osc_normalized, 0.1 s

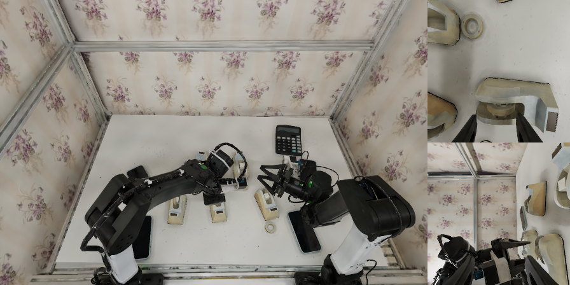R 316 -122 156, 50 87 -1, -1 0 -100, 57. L 278 30 77, 24 -24 -94, -97 -13 -22, 44. Camera -135 59 870, 64 -2 -77, -1 -100 1

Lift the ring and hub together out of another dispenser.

[0.000, 0.000, 0.000, 0.000, 0.000, 0.000, -0.24, -0.003, 0.004, -0.029, 0.008, 0.017, 0.001, 0.07]
